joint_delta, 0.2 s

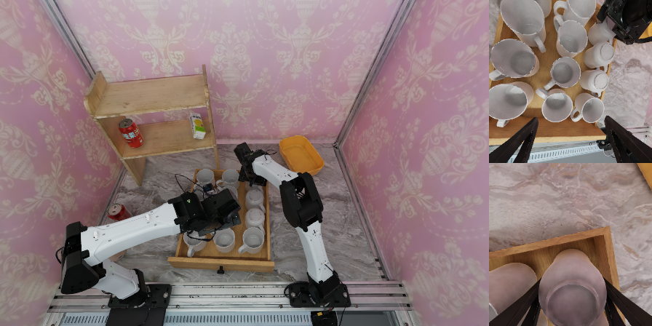R joints 30 128 104 -52 14 43, 446 -96 69, 33 -8 -94, -26 -97 -1, 76. L joints -62 88 78 -60 -15 -74, 196 22 191, 39 -18 -90, 19 -94 27, 94. Camera -125 -55 890, 63 0 -77, 0 -100 -1

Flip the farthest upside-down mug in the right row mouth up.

R498481527450497498487 L509490487539513504501
